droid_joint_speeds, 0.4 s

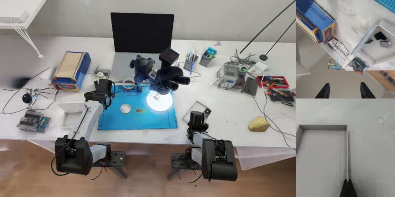R joints -2 66 4 15 27 25, 232 -317 19, 59 -48 -65, -63 -78 1, 2. L joints -4 67 49 -47 -47 67, 259 333 185, 35 71 -61, -73 -20 -65, 47. Camera -171 4 928, 52 1 -85, 3 -100 1

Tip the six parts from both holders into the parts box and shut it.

[-0.01, 0.00, 0.00, 0.01, 0.01, -0.01, 0.70, -0.08, 0.11, 0.00, 0.01, -0.04, 0.08, 0.51]
